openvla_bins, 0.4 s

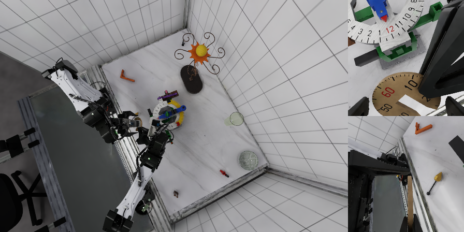R -183 68 794, -60 -60 53, 62 7 78, 5. L -212 45 803, 63 7 77, -1 100 -8, 90. Camera 976, 0 -17 -98

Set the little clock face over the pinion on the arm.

153 131 97 143 137 138 0 104 115 102 131 121 132 232
